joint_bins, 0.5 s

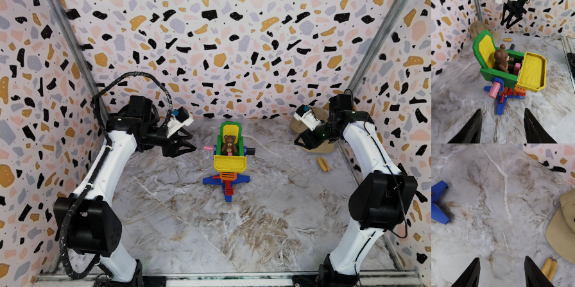R joints -5 108 103 -59 -23 -40, 453 -282 208, 46 35 -82, 63 -77 2, 48. L joints -6 95 94 -57 54 50, 358 129 294, 22 -85 -48, -96 -27 3, 47. Camera -139 70 867, 65 -3 -76, -2 -100 3

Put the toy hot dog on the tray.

111 137 116 148 137 139 134 128 128 128 128 128 128 132
